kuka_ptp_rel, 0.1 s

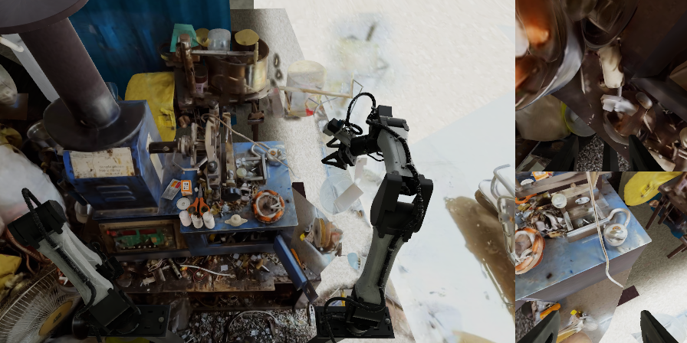R joints -10 123 112 -67 -49 -74, 469 -264 164, 26 71 -65, 94 -35 -1, 68. L joints 43 137 18 54 -3 2, 176 486 -170, 28 32 -91, 68 -73 -5, 43. Camera -142 -29 933, 57 -1 -82, 0 -100 2

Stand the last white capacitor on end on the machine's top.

R: GRIP(67.5)
L: PTP_REL {A1 0.42, A2 1.84, A3 0.91, A4 0.99, A5 0.64, A6 -0.34}
L: GRIP(42.0)
